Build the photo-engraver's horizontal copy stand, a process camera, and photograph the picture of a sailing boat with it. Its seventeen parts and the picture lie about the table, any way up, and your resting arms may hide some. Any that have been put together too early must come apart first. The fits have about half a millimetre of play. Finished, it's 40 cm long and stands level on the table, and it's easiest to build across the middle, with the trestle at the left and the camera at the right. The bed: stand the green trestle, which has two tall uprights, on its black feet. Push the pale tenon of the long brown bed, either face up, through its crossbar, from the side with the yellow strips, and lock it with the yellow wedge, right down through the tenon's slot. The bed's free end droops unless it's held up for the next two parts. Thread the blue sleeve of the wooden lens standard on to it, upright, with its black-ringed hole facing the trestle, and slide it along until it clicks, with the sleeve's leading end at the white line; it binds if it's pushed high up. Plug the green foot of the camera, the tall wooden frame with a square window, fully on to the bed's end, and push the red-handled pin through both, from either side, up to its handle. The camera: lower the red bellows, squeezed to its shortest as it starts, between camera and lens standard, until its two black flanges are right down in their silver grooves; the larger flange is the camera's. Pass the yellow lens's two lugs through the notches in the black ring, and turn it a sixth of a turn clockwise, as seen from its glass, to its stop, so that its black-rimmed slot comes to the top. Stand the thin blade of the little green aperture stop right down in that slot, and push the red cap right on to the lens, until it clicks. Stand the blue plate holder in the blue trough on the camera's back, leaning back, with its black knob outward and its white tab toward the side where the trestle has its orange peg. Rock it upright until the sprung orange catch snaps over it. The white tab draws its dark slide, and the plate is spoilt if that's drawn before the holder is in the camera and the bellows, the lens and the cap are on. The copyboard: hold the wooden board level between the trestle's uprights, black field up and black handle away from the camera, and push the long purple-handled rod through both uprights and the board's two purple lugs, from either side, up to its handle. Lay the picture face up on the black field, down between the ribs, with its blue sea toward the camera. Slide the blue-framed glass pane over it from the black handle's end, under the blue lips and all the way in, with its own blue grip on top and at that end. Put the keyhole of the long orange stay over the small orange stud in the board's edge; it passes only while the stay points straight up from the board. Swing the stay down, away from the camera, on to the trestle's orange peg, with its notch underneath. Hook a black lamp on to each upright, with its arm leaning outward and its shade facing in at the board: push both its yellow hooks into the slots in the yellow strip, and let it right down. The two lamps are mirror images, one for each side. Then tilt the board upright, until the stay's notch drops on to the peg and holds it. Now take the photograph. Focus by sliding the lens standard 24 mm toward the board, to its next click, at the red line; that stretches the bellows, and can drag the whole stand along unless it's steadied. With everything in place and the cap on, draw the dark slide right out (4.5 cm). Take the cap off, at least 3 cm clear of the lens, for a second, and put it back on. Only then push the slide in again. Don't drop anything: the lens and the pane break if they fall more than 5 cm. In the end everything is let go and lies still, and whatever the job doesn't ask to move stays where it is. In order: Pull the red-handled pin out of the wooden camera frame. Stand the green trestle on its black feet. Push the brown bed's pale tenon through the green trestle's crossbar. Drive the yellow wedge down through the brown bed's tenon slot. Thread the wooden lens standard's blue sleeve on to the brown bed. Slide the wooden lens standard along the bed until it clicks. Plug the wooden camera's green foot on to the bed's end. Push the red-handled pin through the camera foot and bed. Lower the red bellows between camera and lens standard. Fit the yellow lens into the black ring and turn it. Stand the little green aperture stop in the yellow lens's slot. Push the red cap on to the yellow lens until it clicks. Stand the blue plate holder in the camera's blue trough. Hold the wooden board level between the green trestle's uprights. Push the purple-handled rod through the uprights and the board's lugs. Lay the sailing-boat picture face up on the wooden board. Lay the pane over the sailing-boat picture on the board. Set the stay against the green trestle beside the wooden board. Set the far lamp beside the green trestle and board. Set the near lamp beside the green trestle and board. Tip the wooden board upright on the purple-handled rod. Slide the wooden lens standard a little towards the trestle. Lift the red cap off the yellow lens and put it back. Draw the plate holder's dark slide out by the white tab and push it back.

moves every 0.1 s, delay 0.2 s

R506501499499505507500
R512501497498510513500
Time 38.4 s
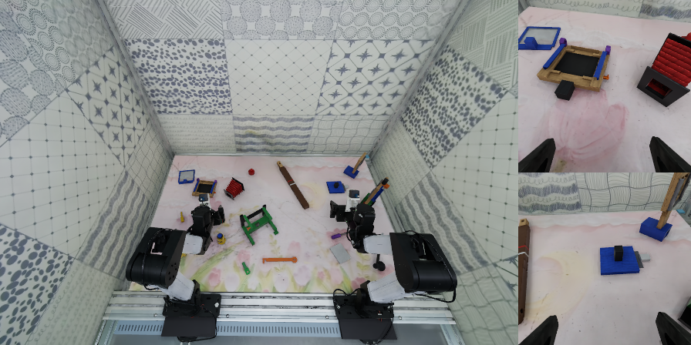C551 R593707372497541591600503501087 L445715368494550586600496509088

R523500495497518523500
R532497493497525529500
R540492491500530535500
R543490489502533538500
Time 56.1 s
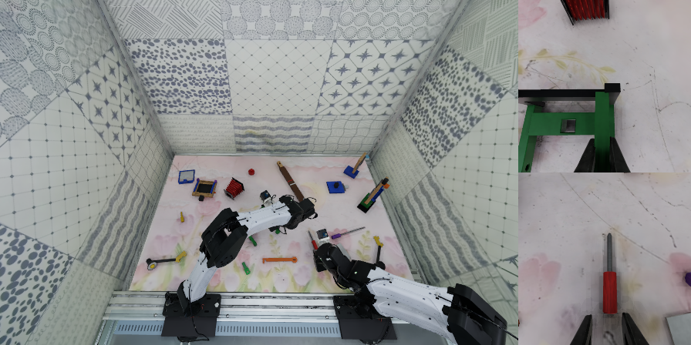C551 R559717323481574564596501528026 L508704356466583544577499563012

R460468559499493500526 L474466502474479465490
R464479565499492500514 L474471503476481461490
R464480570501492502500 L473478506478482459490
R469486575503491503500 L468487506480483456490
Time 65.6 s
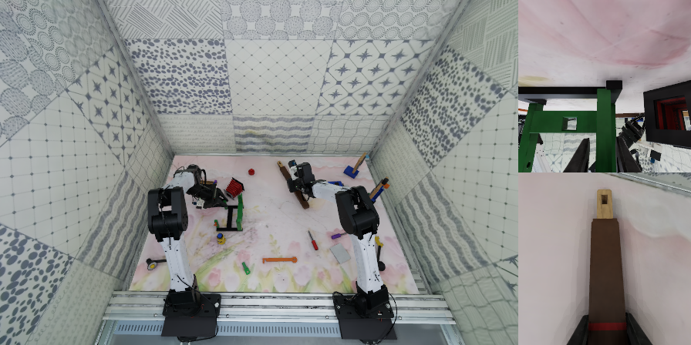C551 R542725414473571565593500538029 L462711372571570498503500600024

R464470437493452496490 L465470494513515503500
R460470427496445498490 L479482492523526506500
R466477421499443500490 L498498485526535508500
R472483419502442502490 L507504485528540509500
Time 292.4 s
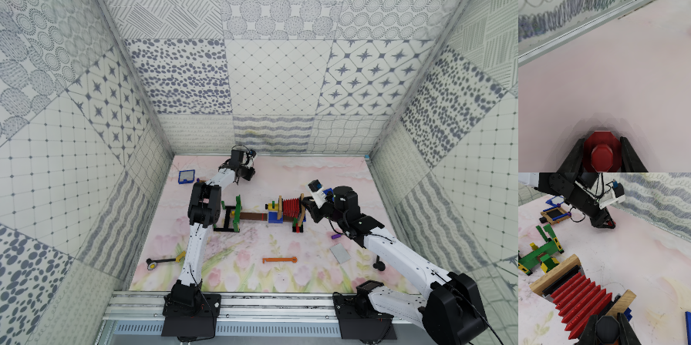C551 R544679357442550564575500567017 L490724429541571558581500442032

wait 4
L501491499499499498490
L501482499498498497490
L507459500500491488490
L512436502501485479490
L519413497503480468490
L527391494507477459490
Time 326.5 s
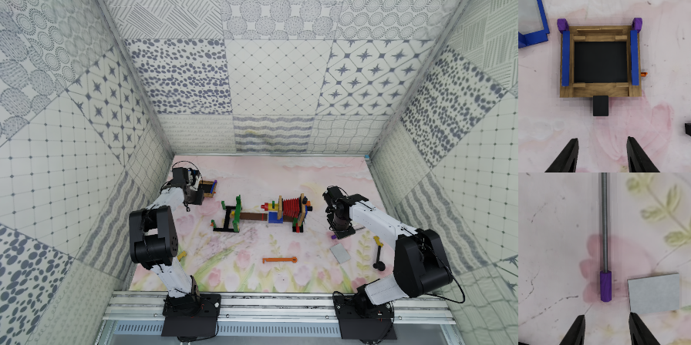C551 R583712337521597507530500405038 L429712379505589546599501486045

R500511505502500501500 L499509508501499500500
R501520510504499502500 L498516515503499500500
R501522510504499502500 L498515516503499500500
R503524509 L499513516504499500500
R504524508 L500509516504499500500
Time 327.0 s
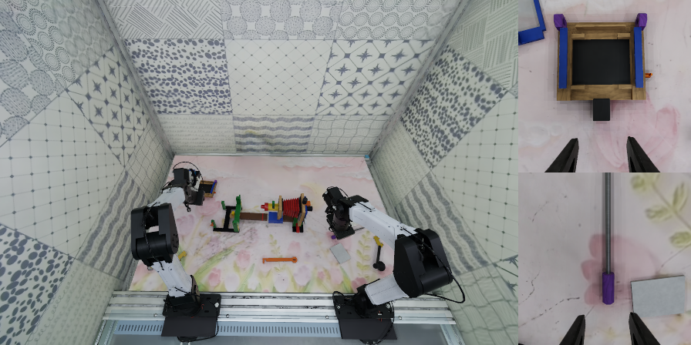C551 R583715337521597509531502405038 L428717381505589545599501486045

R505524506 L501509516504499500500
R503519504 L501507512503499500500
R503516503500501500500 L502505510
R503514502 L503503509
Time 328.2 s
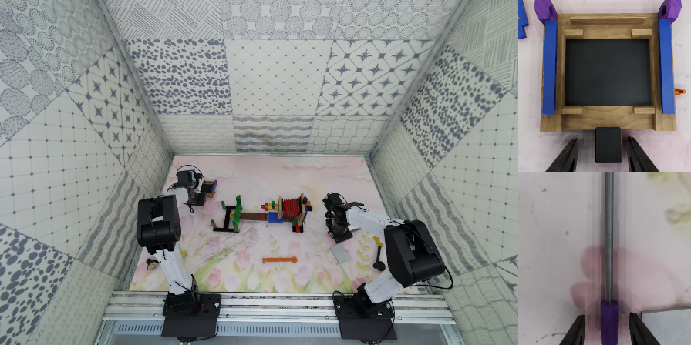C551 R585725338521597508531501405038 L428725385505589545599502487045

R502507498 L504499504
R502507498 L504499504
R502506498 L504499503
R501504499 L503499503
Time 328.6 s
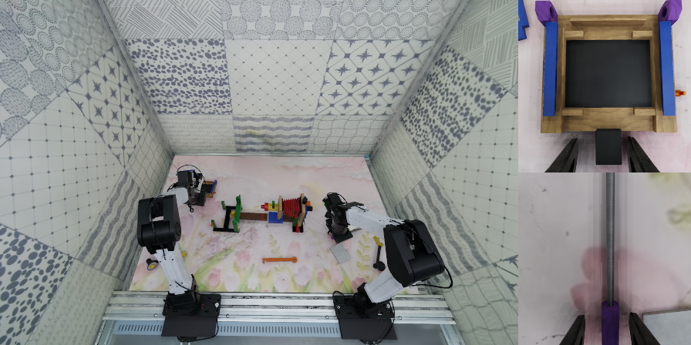C551 R586725338521597507530501405038 L428725385505589545599502487045

L503499502
hold
hold
R499500499500500500462 L501500500500500500460
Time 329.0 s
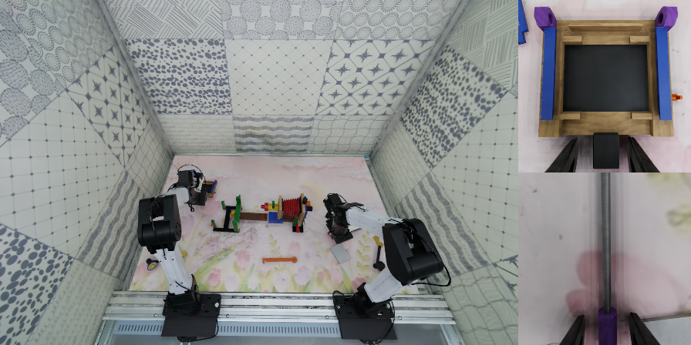C551 R586726338521598507530501405038 L428725386505589546599501487045

R500500499500500500462 L500500500500500500460
R500500500500500500484 L500500500500500500476
R500500500500500500487 L500500500500500500482
R500500500500500500487 L500500500500500500481
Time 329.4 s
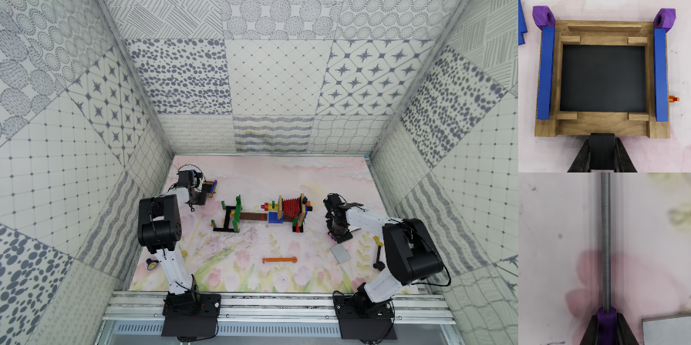C551 R586726338521598507530500405014 L429725386505589546599501487020

R500500500500500500487 L500500500500500500481
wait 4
R503490492497500497490 L502492496498504500490
R507481485495500495490 L505485492496508500490
R514466467492499488490 L510470491498522502490
R519452456492497481490 L514456492502535503490
R522444449494492475490 L515442492507545504490
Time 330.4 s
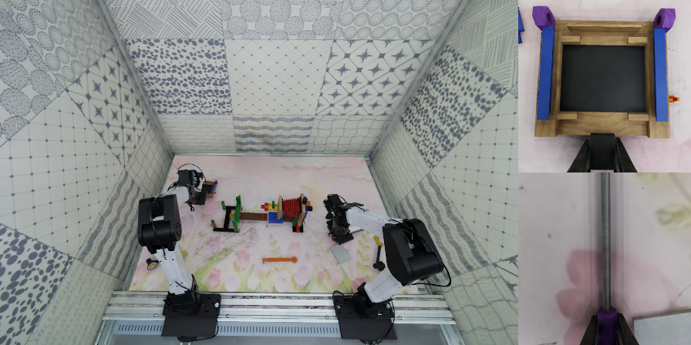C551 R587725333523597501530494405014 L429724385507590543598501482020

R526444444495488471490 L516433492511550504490
R506464457498480479490 L513439484511552504490
R486483470500472488490 L514450474508553504490
R457505492502470502490 L518470458502553503490
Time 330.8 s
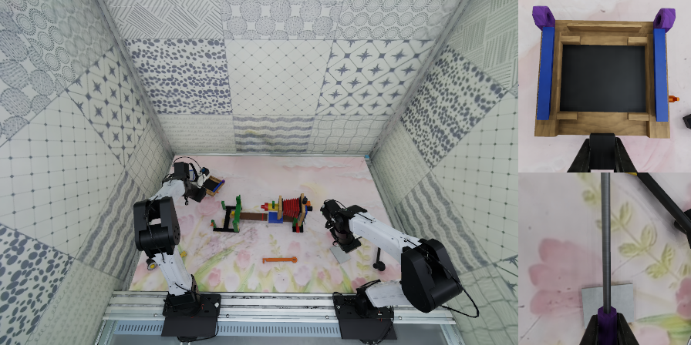C551 R588710320540592504542485411014 L433709385522588543582507443020

R437518509503471514490 L520482446498554501490
R426525516503473520490 L523490437495554498490
R420530515501473522490 L523493433494553495490
R429527509501476519490 L521495442495545492490
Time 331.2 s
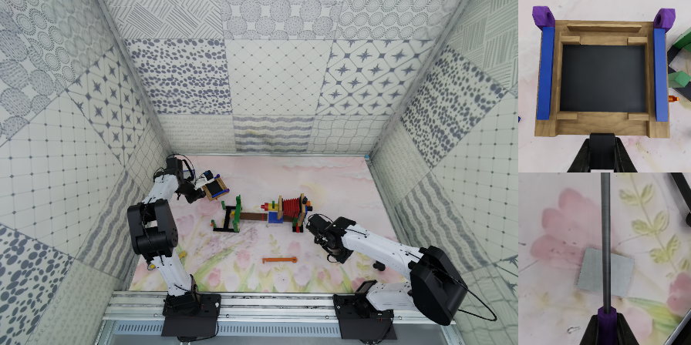C551 R573715318531594515569489428014 L436704375537589527545508411020

R439523505501480517490 L519498449495537490490
R461518501501487510490 L515503464496523491490
R479517499500492505490 L512508475495512492490
R490510500500496502490 L510507482495506493490
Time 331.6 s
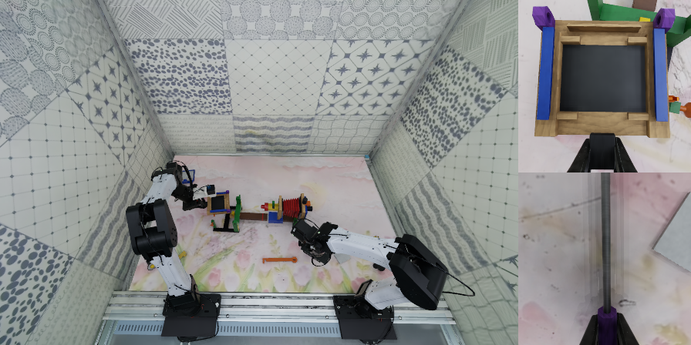C551 R555724319513597518584499445014 L440705363546589509508506401020

R495505501 L509505483495503494490
R494500502 L508502485495502494490
R495500502 L507500486496501494490
R495500502 L507499487496501494490
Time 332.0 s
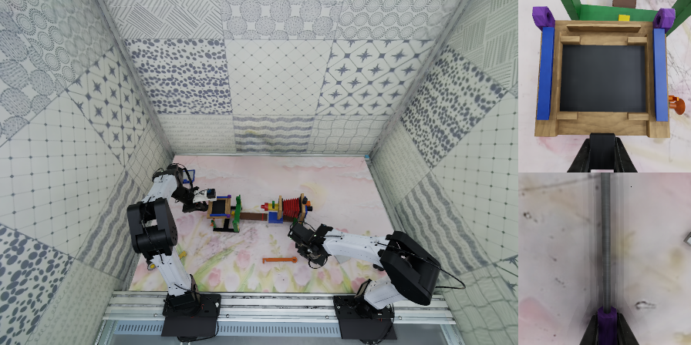C551 R554726319512598518585499447014 L440706362547588506504505400020

R495500502 L507499487496501494490
R494500502 L506499488496501495490
R494499502 L504499490497500497490
R494500502 L502499493498500498490
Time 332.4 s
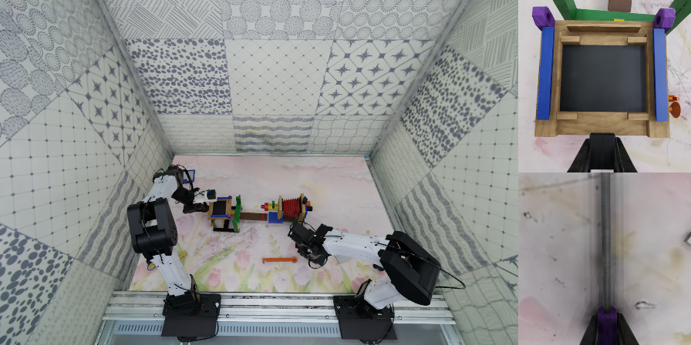C551 R554726319512598518585499447014 L442707361550587505503503400020

R495500502 L500498496
R495499501 L499497499
R497500501 L499497500
L500498501
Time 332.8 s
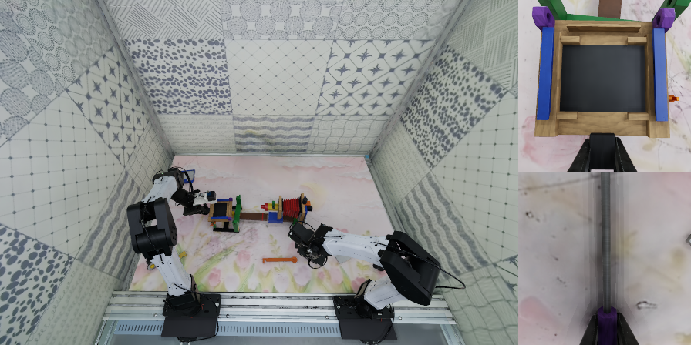C551 R553726319511598519585501448014 L442707358552586502503500400020

L500498502
L500498501
L500498501
L500498501
L500498502
L500498501
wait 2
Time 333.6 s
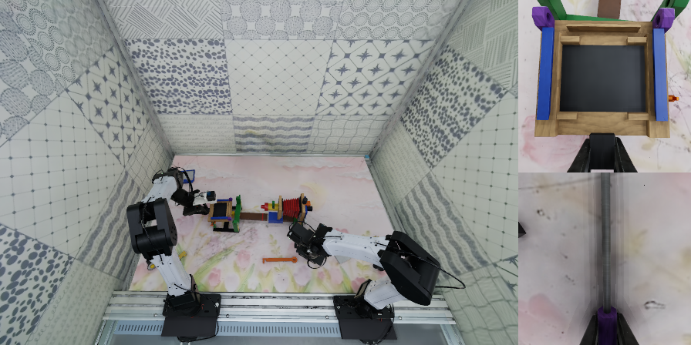C551 R553726319510598519586501449014 L442707358551586502503501400020

hold
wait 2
R501500499500500500514
R501500499500500500514
R501500499500500500512
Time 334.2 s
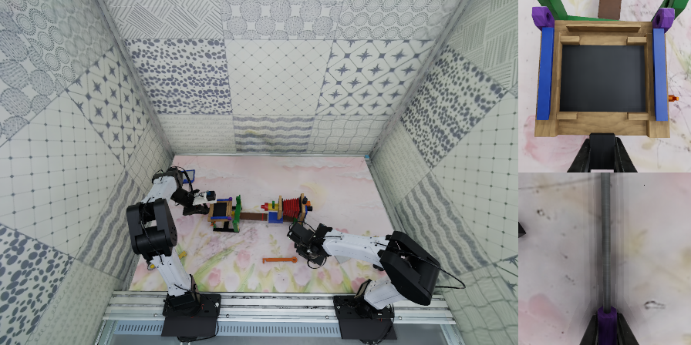C551 R553726319510598519586501449015 L442706359551586503503501400020

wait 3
R502498501503501498500 L501502501
R503496503507502496500 L504503502
R504493504512503493500 L505504501
R505490506516504491500 L507504500
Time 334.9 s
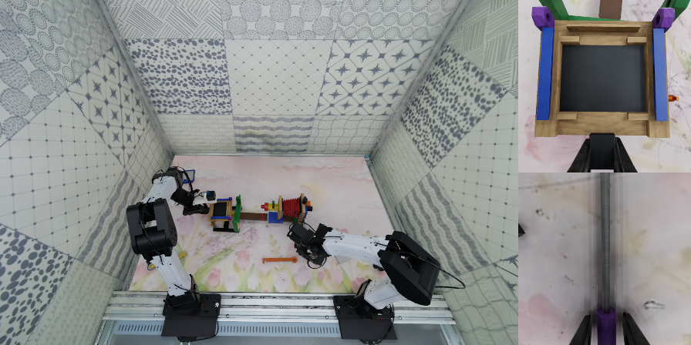C551 R553726319511597520586501449027 L442706359551586504504502400020

R506488507519504490500 L507504498
R506487508521505490500 L506503497
R506488508522505489500 L504502497
R506489508523504489500 L503501497
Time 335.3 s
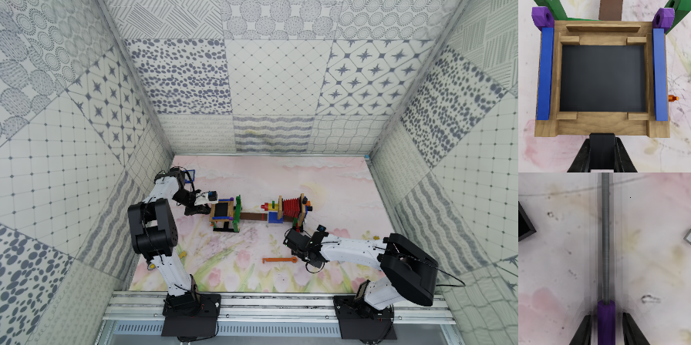C551 R552724319518593532586501449027 L444707359551586503503502400020

R506491508523504489500 L503500497
R505492508523504489500 L503500497
R504495506520503490500 L504501497
R503497504516501491500 L504501497
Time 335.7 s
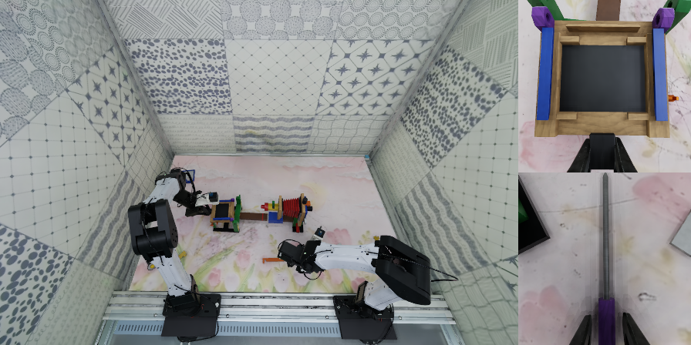C551 R552723319528584547586500449027 L445708358551586503503502400020

R501494505512501495500 L505501498500501500490
R501493506510501498500 L505500499500502500490
R501492507508501499500 L506501501499504500490
R500493506506501499500 L508501502499505500490
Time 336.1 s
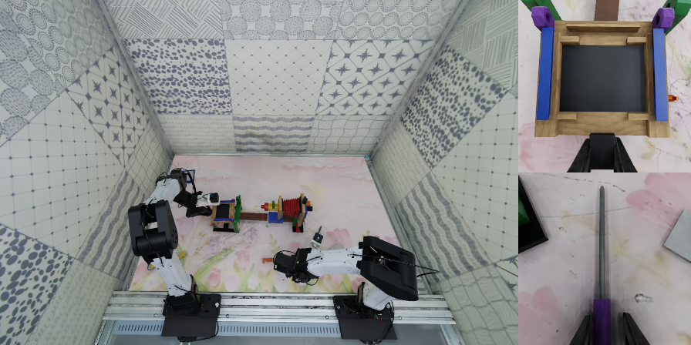C551 R553724318533577554586499449027 L445708358551586504503502400020

R500494505505500499500 L508501504499506500490
R500494504505500499500 L508503504498506500490
R500495504504500499500 L506505504498505500490
R499496503503500499500 L507507505498505499490
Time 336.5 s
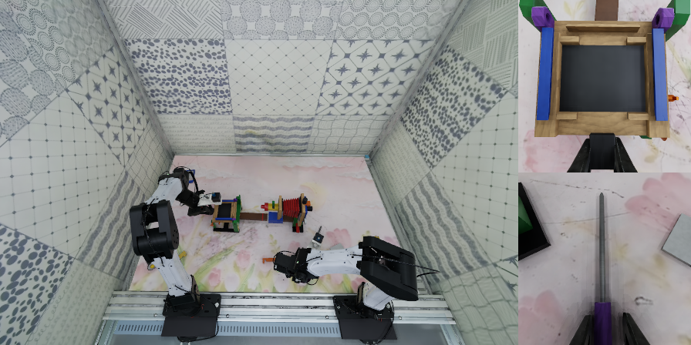C551 R553724319534575556586500448027 L447707359551586503499504400020

R499497502 L505507504498504499490
R499498501 L504506503497503499490
L502505502498502499490
L501505502
